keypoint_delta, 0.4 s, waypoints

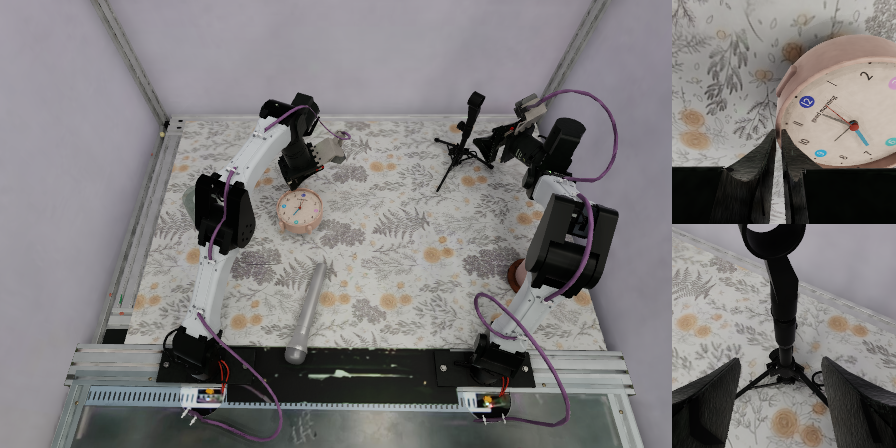R 354 757 692, -53 13 84, 85 1 53, 59. L -123 858 621, 16 99 6, 32 1 -95, 3. Camera 945, -2 86 51, 100 2 0

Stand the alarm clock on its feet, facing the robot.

R496495509501499503511496504 L501497499500500504503500495
